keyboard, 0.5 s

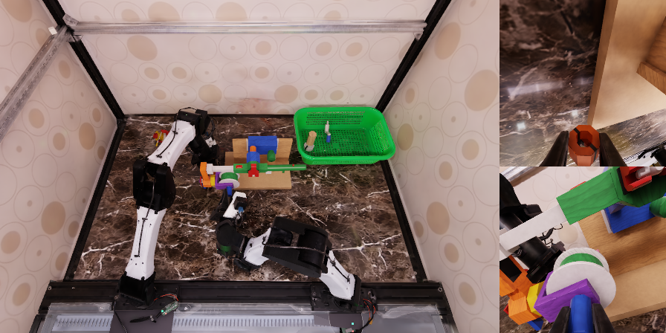R -68 782 385, -1 -2 100, 91 42 2, 18. L -130 853 522, 36 91 -18, 93 -35 7, 25. Camera 912, 0 85 53, 100 0 0

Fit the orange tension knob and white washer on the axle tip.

R> a3 r1 l20 x6 L> d18 r20 s2 i1 l9 x25
